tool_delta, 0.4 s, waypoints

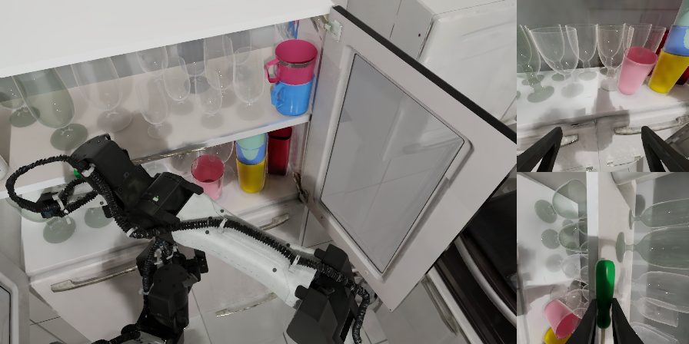R -276 548 428, -56 46 68, -16 -87 46, 17. L -181 757 395, -16 25 96, 99 -1 17, 87. Camera 866, 0 79 61, 100 0 0

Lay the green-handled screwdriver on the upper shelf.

R505511489496502501495 L502544539501512502499
